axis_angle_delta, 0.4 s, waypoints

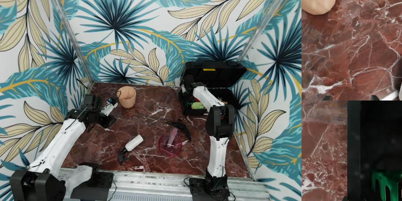R 514 -203 94, 39 2 -92, 9 -100 1, 12. L 275 244 173, 48 -29 -83, -51 -86 1, 42. Camera -101 20 817, 64 1 -77, 6 -100 3

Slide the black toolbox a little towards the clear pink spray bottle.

right position: -0.2 3.1 -0.7; rotation: 0.63 0.57 -0.53 1.4; gripper: 0.0
left position: 0.0 0.0 0.0; rotation: 0.06 -0.63 -0.77 0.4; gripper: 4.2
